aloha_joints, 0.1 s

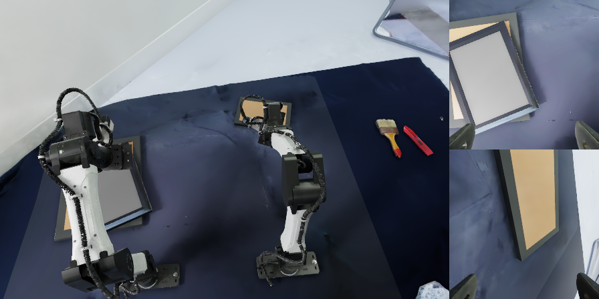R joints 1 107 74 -13 10 -70, 506 -250 119, 70 -16 -70, 63 -33 70, 93. L joints 13 76 99 -84 5 11, 274 276 315, 49 2 -87, 0 -100 -2, 94. Camera -172 -28 982, 56 -3 -83, -8 -100 -2
[0.222, 1.327, 1.726, -1.459, 0.088, 0.199, 1.00, 0.015, 1.870, 1.300, -0.219, 0.170, -1.222, 0.99]

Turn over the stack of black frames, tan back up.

[0.222, 1.327, 1.726, -1.459, 0.088, 0.199, 1.00, -0.005, 1.729, 1.310, -0.461, 0.107, -1.041, 1.00]
